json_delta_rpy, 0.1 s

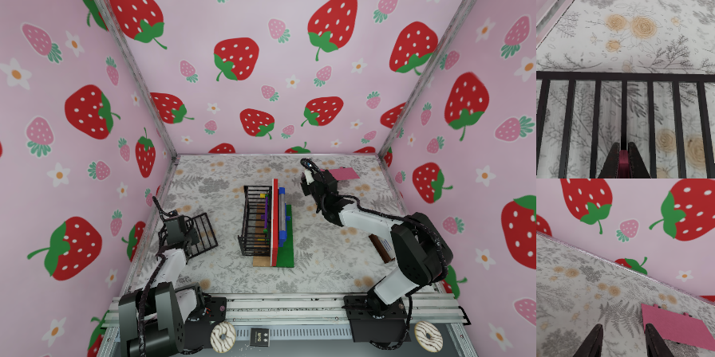R 446 -107 209, 95 14 -28, 23 -93 30, 35. L 254 389 52, 57 26 -78, 44 -90 2, 7. Camera -117 65 878, 62 -1 -78, -1 -100 0

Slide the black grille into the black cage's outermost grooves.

{"right": {"position": {"x": 1.3, "y": -2.2, "z": -4.0}, "rotation": {"roll": -1.9, "pitch": 0.1, "yaw": 0.1}}, "left": {"position": {"x": 4.9, "y": -3.2, "z": 6.3}, "rotation": {"roll": -1.5, "pitch": 0.0, "yaw": 0.3}, "grip": 0.00}}
